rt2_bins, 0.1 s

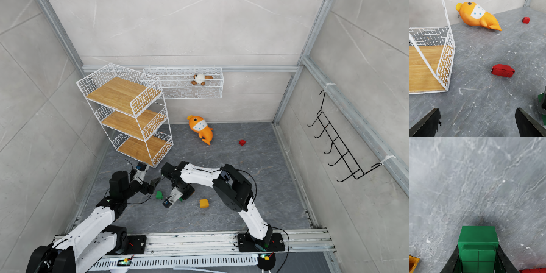R 220 47 25, 2 5 -100, 70 71 5, 32. L 279 202 122, 76 -47 -45, -53 -85 0, 87. Camera -135 -50 904, 65 -1 -76, -2 -100 0

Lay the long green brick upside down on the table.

0 128 128 127 128 128 128 255 128 128 128 128 128 128 2
